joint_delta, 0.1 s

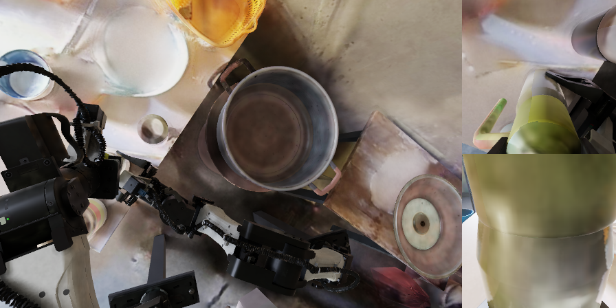R joints 59 147 73 72 14 0, 345 265 53, 71 70 -2, 71 -71 0, 61. L joints 10 98 87 -70 7 25, 347 267 172, 19 -9 -98, -28 -96 4, 53. Camera 331 145 714, -1 -24 -97, -18 -96 24

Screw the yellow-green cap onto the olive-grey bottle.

R500500500500498500459 L500500500499499523513
